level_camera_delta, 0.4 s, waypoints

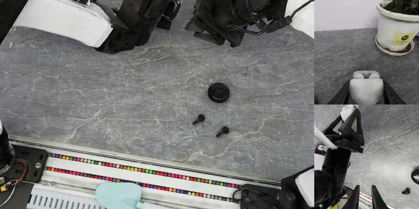R 70 522 416, -50 80 33, 77 58 -26, 21. L 3 600 570, 24 42 87, 96 4 -28, 49. Camera 695, 0 90 44, 100 0 0

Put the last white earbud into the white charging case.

R502501500500499499499 L485562516473489503458
